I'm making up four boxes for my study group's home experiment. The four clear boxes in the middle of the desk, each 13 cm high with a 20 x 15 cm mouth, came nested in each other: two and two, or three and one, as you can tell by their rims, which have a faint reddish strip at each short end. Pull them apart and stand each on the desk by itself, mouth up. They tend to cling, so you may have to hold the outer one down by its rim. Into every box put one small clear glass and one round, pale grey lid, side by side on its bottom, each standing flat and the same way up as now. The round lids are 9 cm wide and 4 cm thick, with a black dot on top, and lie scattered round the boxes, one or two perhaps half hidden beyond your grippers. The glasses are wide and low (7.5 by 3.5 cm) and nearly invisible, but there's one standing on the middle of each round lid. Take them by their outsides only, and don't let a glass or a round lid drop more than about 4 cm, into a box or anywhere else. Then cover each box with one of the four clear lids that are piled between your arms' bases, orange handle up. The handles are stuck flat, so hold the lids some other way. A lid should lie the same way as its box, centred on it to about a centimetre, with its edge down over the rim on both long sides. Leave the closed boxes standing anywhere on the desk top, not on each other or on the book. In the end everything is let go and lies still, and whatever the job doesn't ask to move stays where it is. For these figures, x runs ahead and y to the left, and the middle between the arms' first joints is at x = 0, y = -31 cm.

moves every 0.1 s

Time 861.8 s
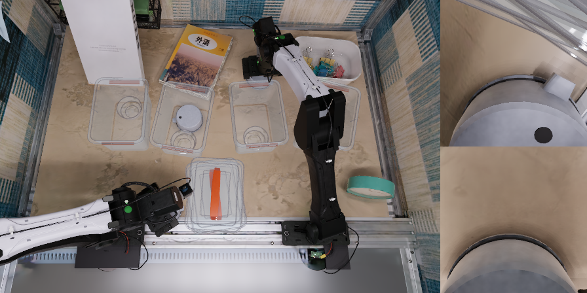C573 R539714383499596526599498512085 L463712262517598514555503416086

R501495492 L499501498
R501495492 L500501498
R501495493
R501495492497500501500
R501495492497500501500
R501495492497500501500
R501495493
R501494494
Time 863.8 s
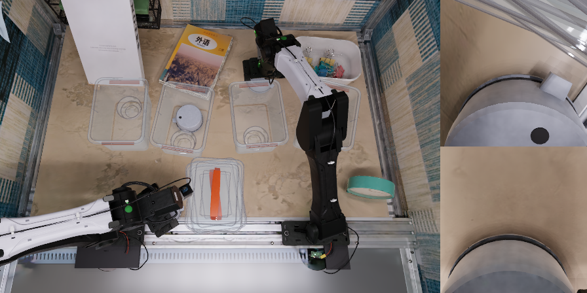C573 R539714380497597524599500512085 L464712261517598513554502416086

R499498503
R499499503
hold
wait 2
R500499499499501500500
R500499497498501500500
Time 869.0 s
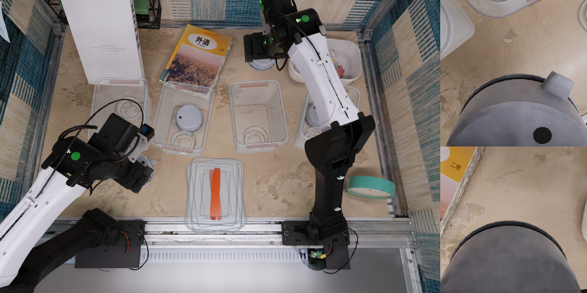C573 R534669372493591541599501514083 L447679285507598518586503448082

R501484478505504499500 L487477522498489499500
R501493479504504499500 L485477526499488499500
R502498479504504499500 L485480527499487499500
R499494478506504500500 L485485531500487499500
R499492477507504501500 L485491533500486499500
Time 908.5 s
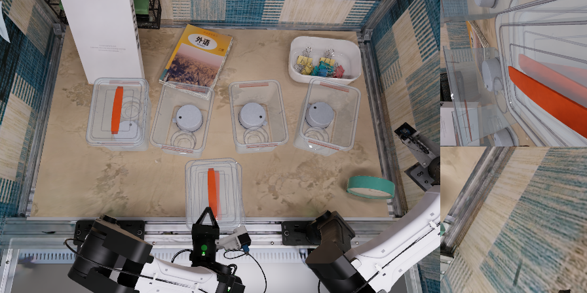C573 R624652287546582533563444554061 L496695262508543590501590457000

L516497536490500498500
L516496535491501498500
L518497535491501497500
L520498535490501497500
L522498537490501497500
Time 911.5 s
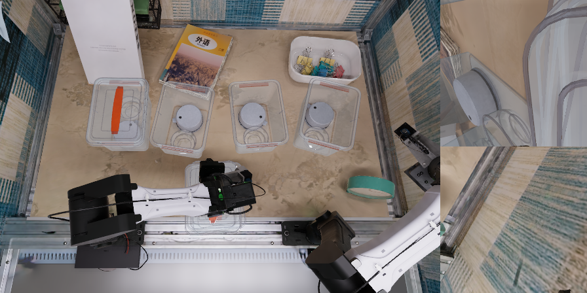C573 R624652287546583533563444554061 L496703296493563577497577437000

L511458462507503487500
L504467460509503488500
L502477473507501490500
L499482473507500490500
L498483470508501489500
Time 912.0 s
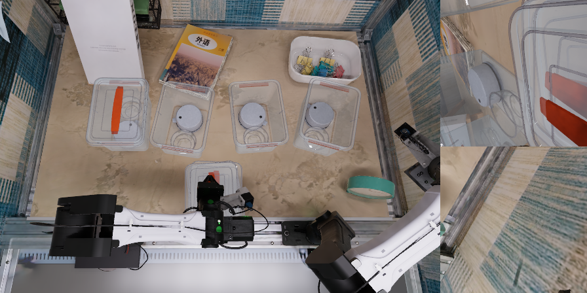C573 R624652287546583533563444554061 L496696282500558581497581442000

L497482462509502489500
L500484469507502489500
L498485471507501489500
L497487469507501489500
L497489463508503490500
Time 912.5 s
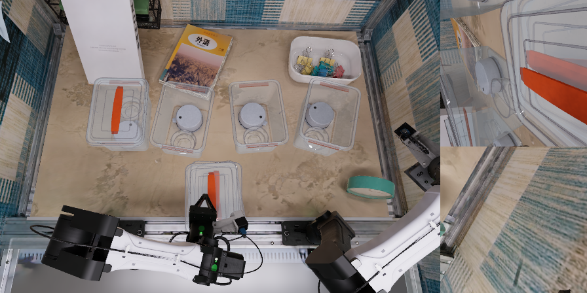C573 R624652287546583533563444554061 L493693267508551586497586449000

L498491458508504491500
L498491459508503490500
L499489460507503489500
L500494461507502489500
L499498465507501490500
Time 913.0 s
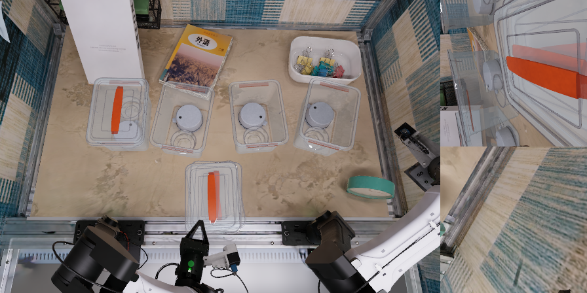C573 R624652287546583533563444554061 L490693251518541590497591459000

L499502470507500491500
L498502477505499492500
L499504484503499493500
L500506490501498495500
L500508493500499496500
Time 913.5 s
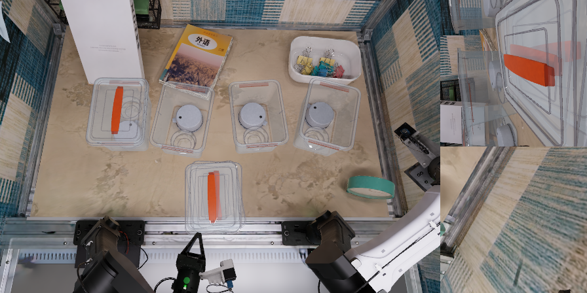C573 R624652287546583533563444554061 L489697244521532593501594467000

L501508493500499497500
L501508492499500497500
L501509492
L501509493499500497500
L501510493
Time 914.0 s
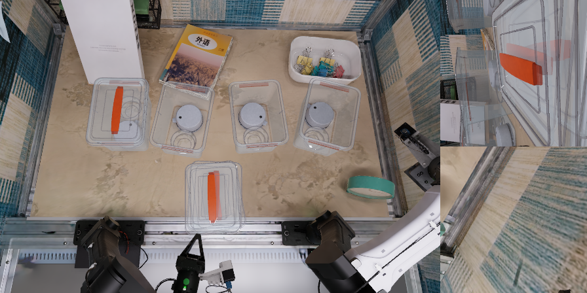C573 R624652287546583533563444554061 L489699243521529593501595470000

L502509493
L502506494498500497500
L502504494497500497500
L502503494497500497500
L502503494497500497500
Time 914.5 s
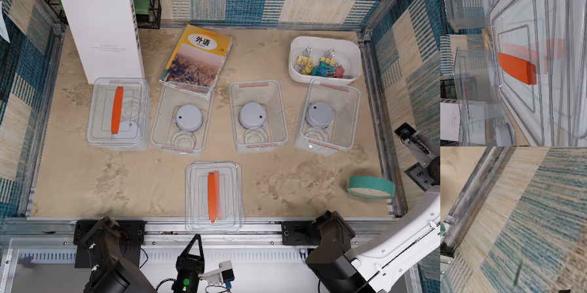C573 R624652287546583533563444554061 L488700243521529594501596471000

L502503494497500497500
L502503495498499497500
L502502497498499498500
L501502498
hold
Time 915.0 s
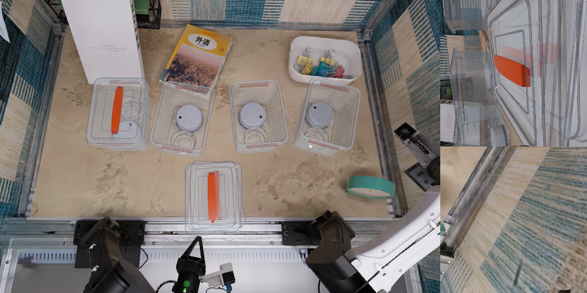C573 R624652287546583533563444554061 L489701242522530593503595469000

hold
hold
hold
hold
L500499500500500500540
L500499500500500500540
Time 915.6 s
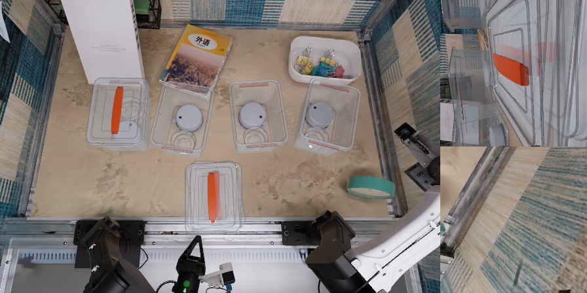C573 R624652287546583533563444554061 L489701242521530593504595468027

L500500500500500500540
L500499500500500500523
L500499500500500500516
L500500500500500500505
hold
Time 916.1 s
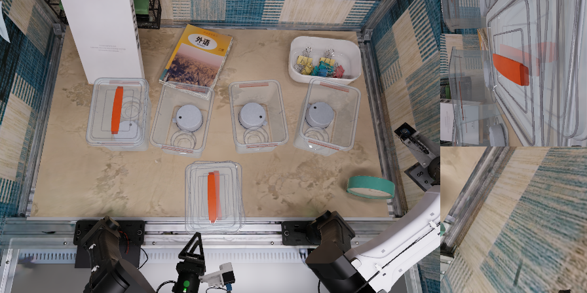C573 R624652287546583533563444554061 L489701242521530593504595468062

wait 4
L499502502
L499504503500501500500
L498506504
L496508506500502501500
L496506509
L498504511
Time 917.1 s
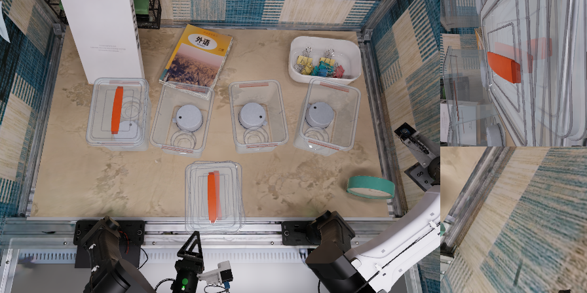C573 R624652287546583533563444554061 L488704243521531593503595468062

L500501511
L501498512
L502496511501503499500
L503495511501503498500
L503494511501503498500
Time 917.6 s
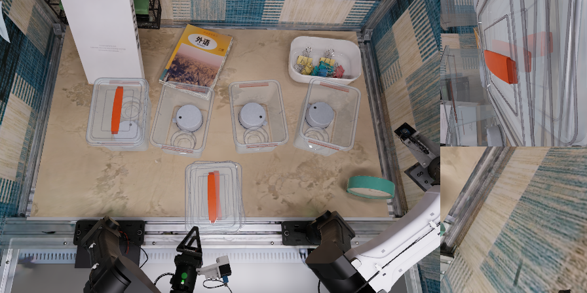C573 R624652287546583533563444554061 L487705246521531593501595468062

L503494510500502498500
L503494508500502498500
L504494505500502498500
L503495504501503498500
L502495504501502498500
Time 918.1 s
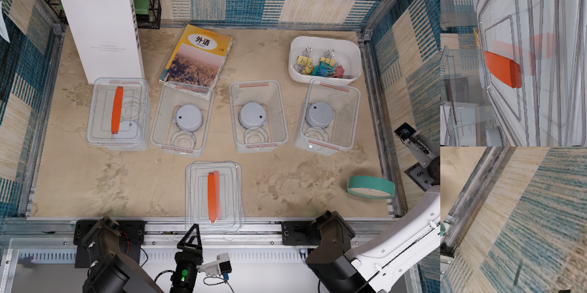C573 R624652287546583533563444554061 L487705247521531593502595468062

L502495504
L502495503
L502496502
L501498501
hold
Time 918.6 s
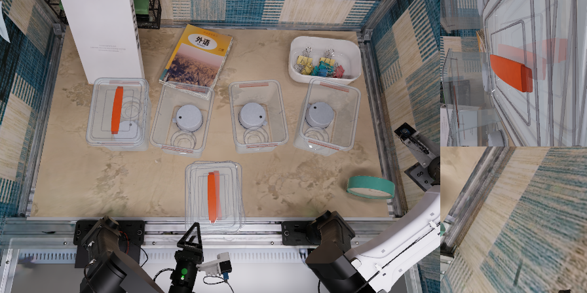C573 R624652287546583533563444554061 L488703248523530592503595468062

hold
hold
L500501500500500501460
L500501500500500501460
L499500500500500501460
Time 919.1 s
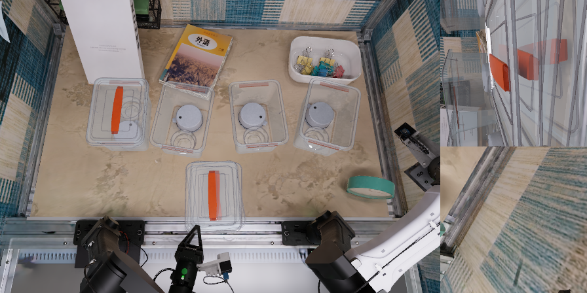C573 R624652287546583533563444554061 L488704248523530592503595468018

L499500500500500500477
L499500500500500500487
L498501500499499500488
L498501499499499500488
L498501499
L498501499
L498490498
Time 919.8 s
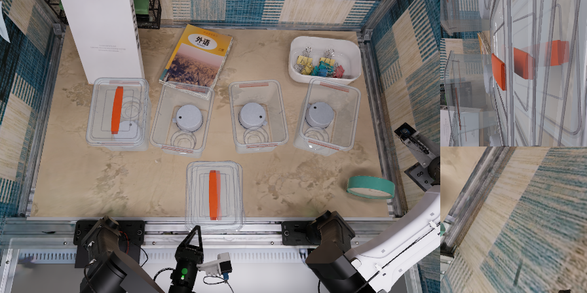C573 R624652287546583533563444554061 L488703248524530592503595469013

L498479498500499501490
L498469497
L499463495
L501460493
L502459492500501501490
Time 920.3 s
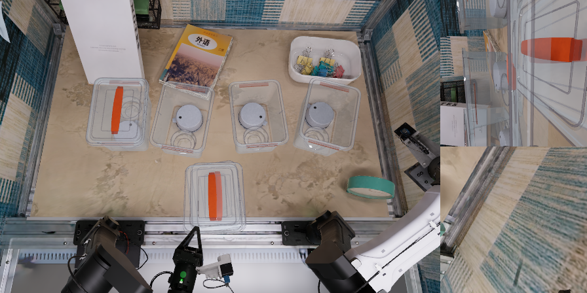C573 R624652287546583533563444554061 L488693247523531592503594467011

L512459491498508500490
L521458492497515500491
L528461493498519501491
L535467492499522499491
L540472491501522498491
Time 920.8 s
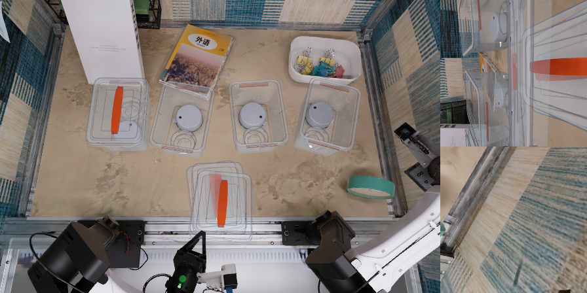C573 R624652287546583533563444554061 L493681244536541584499590457010

L541474492502521496491
L540470495504520495491
L538466498507519494491
L536453506514513494491
L534441514520508494491
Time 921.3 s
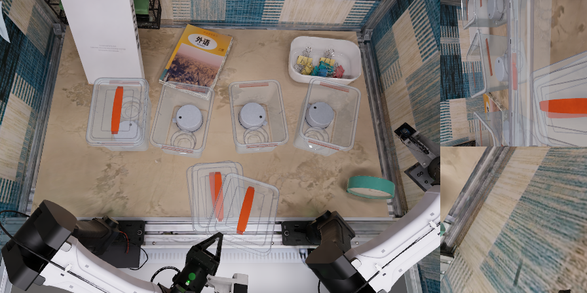C573 R624652287546583533563444554061 L504673244553541574490590457010

L530443523523502493491
L527445529522499491491
L524455530518498490491
L521465529515497491491
L523474527511498491491
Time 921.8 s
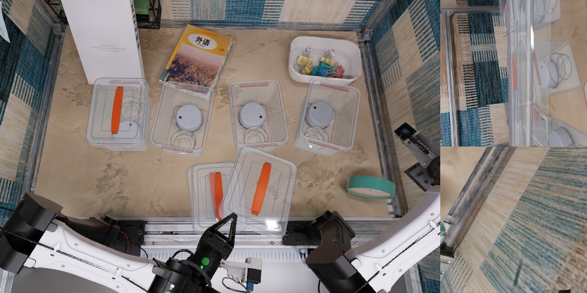C573 R624652287546583533563444554061 L511663256555526579489596476010

L525477527509498490491
L528479531507499489491
L532479533505501488491
L529479524503502487491
L532482523502503488491
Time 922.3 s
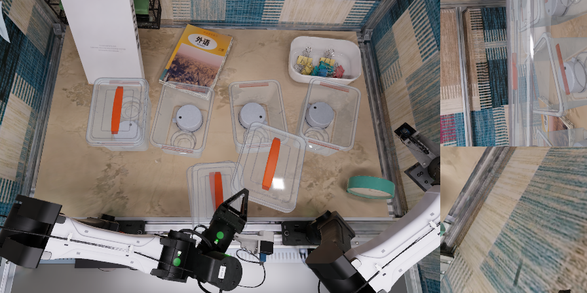C573 R624652287546583533563444554061 L518662269554518582490598484010

L535488525502504489491
L537493530503504490491
L530491524502503490491
L531487522503503489491
L534485523503503488491
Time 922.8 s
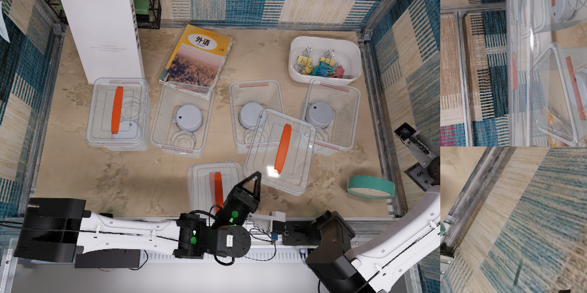C573 R624652287546583533563444554061 L526666280555517581488598487010

L540485528504502487491
L533481525503501487491
L536475523504501485491
L539472523505501485491
L546474527505500484491
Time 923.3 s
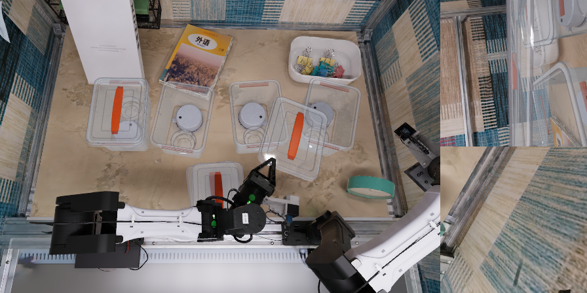C573 R624652287546583533563444554061 L535668289555515582488599490010

L535477522505500486491
L535478521505500487491
L538477520505500487491
L547476524506500486491
L548480524506499486491
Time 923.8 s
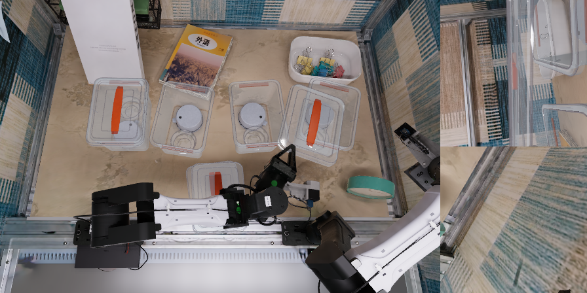C573 R624652287546583533563444554061 L550669299554511584490599494010

L544483522506499487491
L539483518505500488491
L533481514505500488491
L526482513504500488491
L521485511504500488491
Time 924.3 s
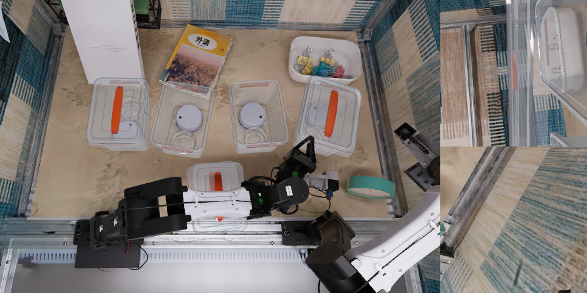C573 R624652287546583533563444554061 L561670305553507585492600496010

L517490510503500489491
L515490509503500489491
L514488509503500488491
L514485508503501488491
L514484508503501487491
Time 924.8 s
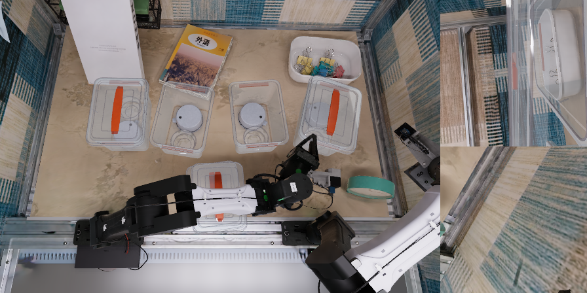C573 R624652287546583533563444554061 L565674307553508585491600497010

L514484508503500487491
L512483506503500487491
L510482504503500488491
L508481503503501488491
L508481503503501488491
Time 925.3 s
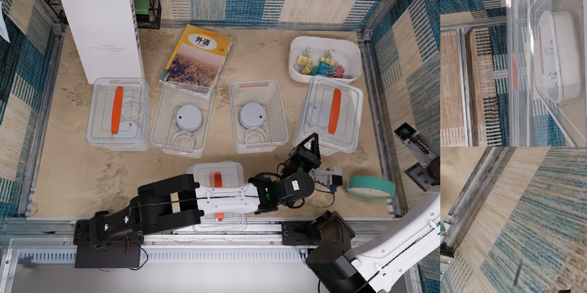C573 R624652287546583533563444554061 L566675308553507585491600497010

L508480503503500488491
L507481503503500488491
L506482503503500488491
L503485502502500490491
L502488501502500492491
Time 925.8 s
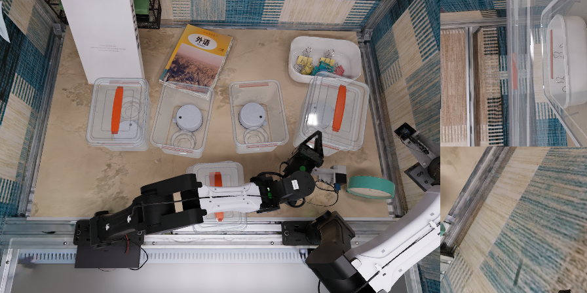C573 R624652287546583533563444554061 L568672309553502585498600499010

L501490500501500495491
L501493500501500496491
L501497499
hold
L500502500
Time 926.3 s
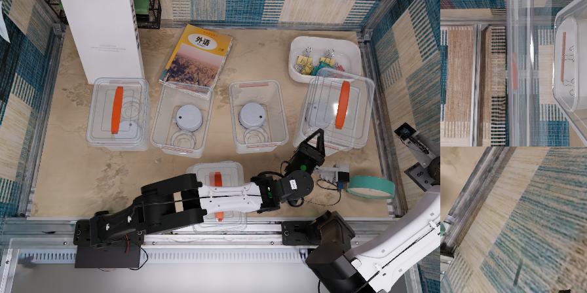C573 R624652287546583533563444554061 L568670309553499585503600500010

L500503499
L500503499
L500503500
L500502500
L500502499
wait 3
L500508500
L499513500
L499520500
L498522500
L498518500500500501491
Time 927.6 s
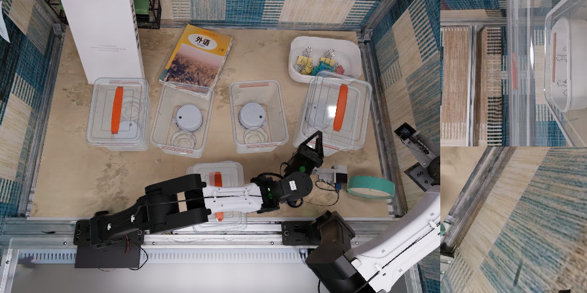C573 R624652287546583533563444554061 L569674309553499585502600499010

L497517500
L497514500
L496514500
L496514500
L496515500500499501491
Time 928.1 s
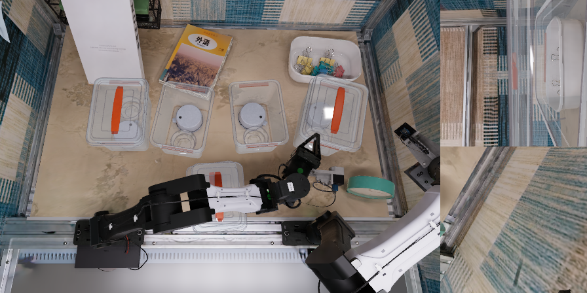C573 R624652287546583533563444554061 L569678309553499585502600500010

L497515500
L497515500
L496512500
L496508500
L496505500
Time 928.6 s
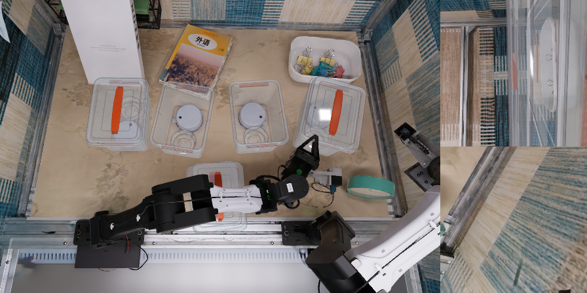C573 R624652287546583533563444554061 L569681309553500585501600500010

L496504500
L496505500
L496505500
L496505500
L497504500
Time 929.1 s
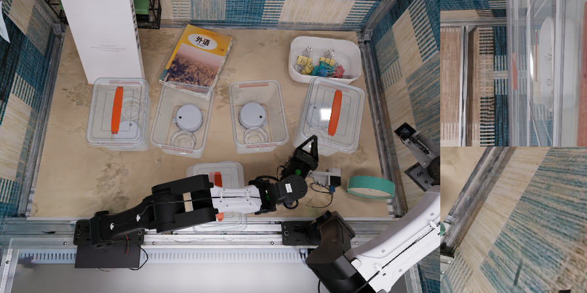C573 R624652287546583533563444554061 L568682309553500585501600500010

L498502500
hold
hold
R500500500500500500478 L499500500500500500540
R500500500500500500478 L499500500500500500540
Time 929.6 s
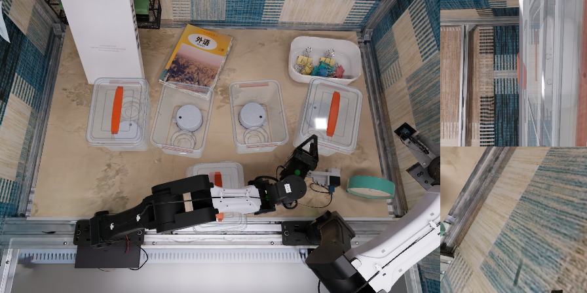C573 R624652287546583533563444554046 L568682309553499585502600500034

R500500500500500500488 L500501500499500501540
L500502500499500502514
L500503500499500502508
L500503500
L500503500
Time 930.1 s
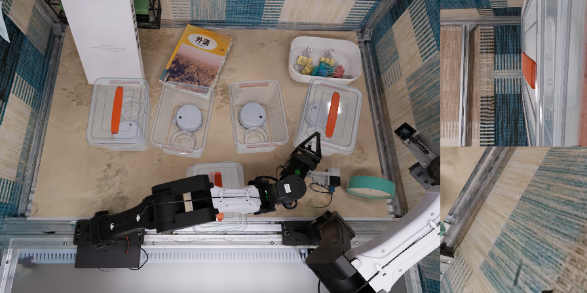C573 R624652287546583533563444554040 L568682309553499585502600500062

hold
hold
hold
hold
L500497500
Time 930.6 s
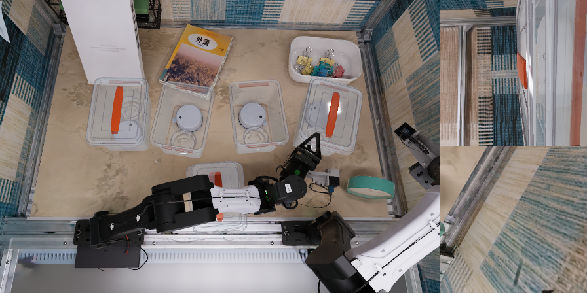C573 R624652287546583533563444554040 L568683309553501585500600499062

L500498500
L500499500
L500500500
L498500494
L496500487
L494500482
L495494477
L497479481501500496500
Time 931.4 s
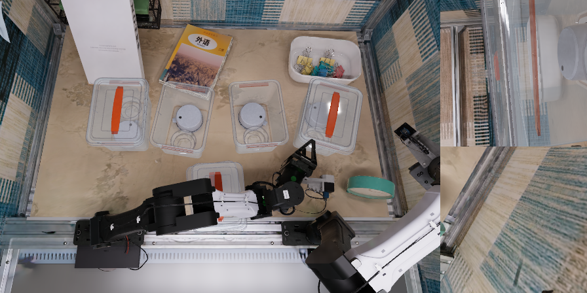C573 R624652287546583533563444554040 L566688305552504585495600498062

L498465490501500495500
L498460501501500494500
L499463508501500495500
L501474511501500496500
L503483514
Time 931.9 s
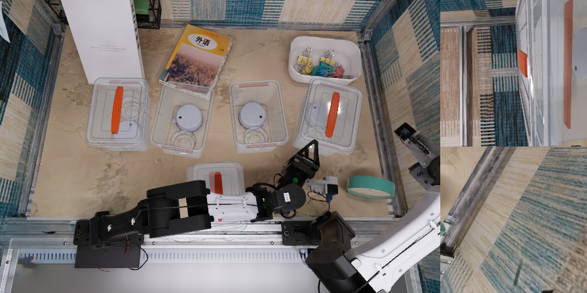C573 R624652287546583533563444554040 L565682304552502585498600499062

L504484515501500497500
L507484513501501497500
L506487503501502497500
L505490495501502498500
R487505502501499500500 L500492484501504498500
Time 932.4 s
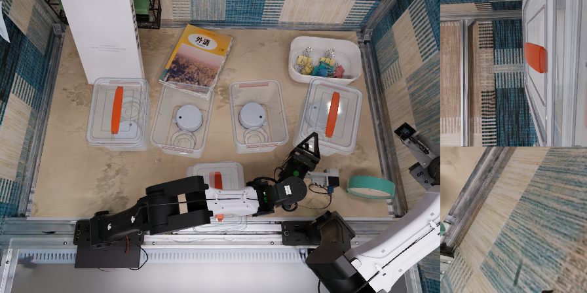C573 R624653287546583533562444554040 L565680308550501586499600499062

R475509503501497500500 L495492477501505498500
R463514505502496500500 L486489474500507499500
R460513505503497499500 L480478476500508498500
R461515504503498500500 L475468482501508496500
R475511502503502500500 L483466489501506494500
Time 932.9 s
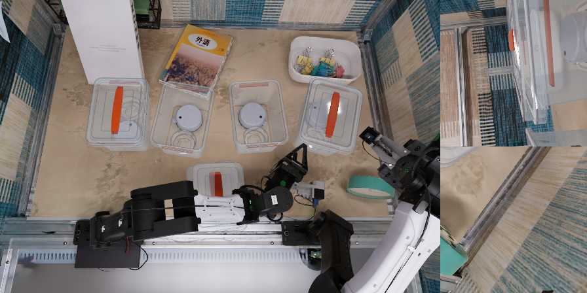C573 R607657291542581541554441561040 L557681301555506583493600498062

R477510500503503500500 L481471492501507495500
R474513501503503500500 L478478494500507498500
R465516503503500501500 L469482494499508501500
R478511499503503501500 L480480496500507499500
R481511497503505500500 L476479498500506499500
